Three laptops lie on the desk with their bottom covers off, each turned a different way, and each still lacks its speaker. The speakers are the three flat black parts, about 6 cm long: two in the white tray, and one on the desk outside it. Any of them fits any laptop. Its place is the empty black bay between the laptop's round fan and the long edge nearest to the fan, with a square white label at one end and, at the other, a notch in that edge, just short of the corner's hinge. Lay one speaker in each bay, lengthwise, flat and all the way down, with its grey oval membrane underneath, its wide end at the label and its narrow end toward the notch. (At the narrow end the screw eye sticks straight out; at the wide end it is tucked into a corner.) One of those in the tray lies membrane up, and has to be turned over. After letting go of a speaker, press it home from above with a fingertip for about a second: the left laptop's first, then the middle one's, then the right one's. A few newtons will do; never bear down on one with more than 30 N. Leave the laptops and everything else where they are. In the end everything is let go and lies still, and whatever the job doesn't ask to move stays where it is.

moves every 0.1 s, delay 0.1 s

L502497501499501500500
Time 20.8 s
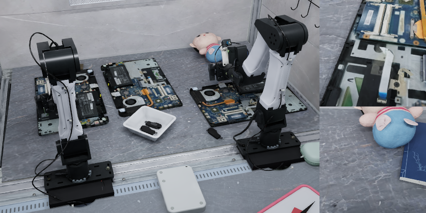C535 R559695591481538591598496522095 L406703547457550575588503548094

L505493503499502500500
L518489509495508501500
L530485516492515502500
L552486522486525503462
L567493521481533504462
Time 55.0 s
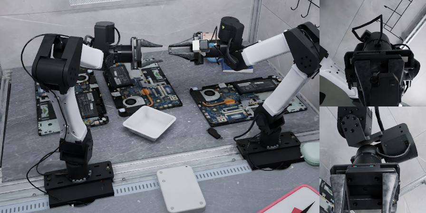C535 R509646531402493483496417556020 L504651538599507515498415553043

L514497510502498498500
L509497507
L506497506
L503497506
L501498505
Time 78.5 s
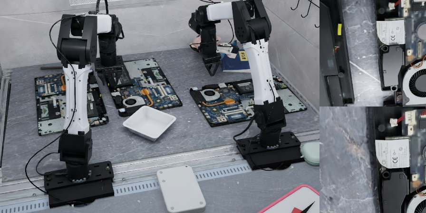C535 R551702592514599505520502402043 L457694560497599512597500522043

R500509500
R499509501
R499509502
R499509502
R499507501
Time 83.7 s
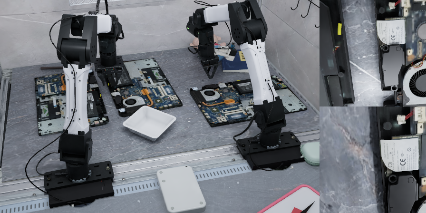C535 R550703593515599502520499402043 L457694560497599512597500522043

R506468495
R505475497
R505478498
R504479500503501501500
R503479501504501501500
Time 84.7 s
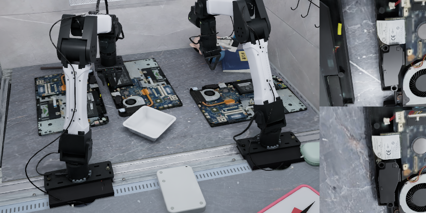C535 R551694592514599503519500402043 L457694560497599512597500522043

R501504500
R501504500
R501504500
R501504500
R501504500
R501504500
R501504500
R501504500
R501504500
R501503500
R501504500
R500504500
R500504500
R500503500
R500503500
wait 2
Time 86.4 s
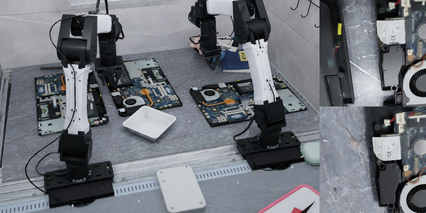C535 R551695592515599503519500402043 L457694560497599512597500522043

hold
hold
hold
hold
hold
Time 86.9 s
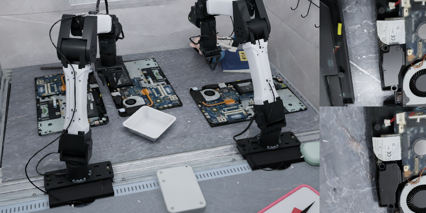C535 R551695592515599503519500402043 L457694560497599512597500522043

done
